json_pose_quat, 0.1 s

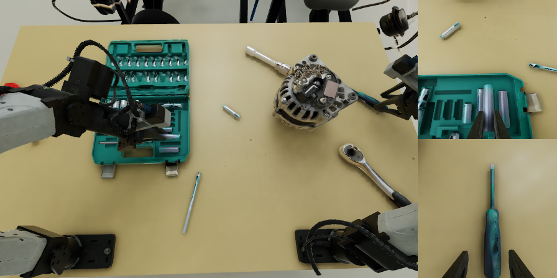R 358 -492 39, 34 40 -85, 76 -65 -1, 46. L 257 105 64, 0 -73 -69, -100 1 -1, 12. Camera 67 -3 554, 34 -2 -94, -2 -100 1
{"right": {"position": [0.358, -0.492, 0.039], "rotation": [0.118, -0.875, -0.400, -0.248], "gripper": 0.046}, "left": {"position": [0.257, 0.105, 0.064], "rotation": [0.278, 0.645, -0.654, 0.282], "gripper": 0.012}}

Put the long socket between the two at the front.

{"right": {"position": [0.361, -0.496, 0.022], "rotation": [0.114, -0.876, -0.397, -0.248], "gripper": 0.045}, "left": {"position": [0.251, 0.105, 0.050], "rotation": [0.279, 0.650, -0.652, 0.275], "gripper": 0.007}}
